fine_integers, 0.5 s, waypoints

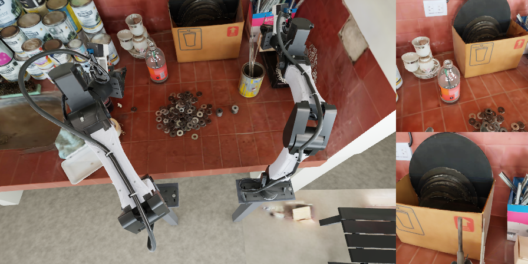R 529 -234 349, 94 31 -14, 31 -95 -5, 3. L 290 263 414, 93 -27 -26, -27 -96 0, 33. Camera -198 44 902, 47 -1 -88, -5 -100 -2
52943,-23367,34896,-21872,-3029,-18808,332,28952,26314,41385,23476,-3255,17914,3346

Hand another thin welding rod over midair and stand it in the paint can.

53956,-23367,29651,-22685,-2921,-17696,0,28949,26295,41668,23416,-3432,17938,3350
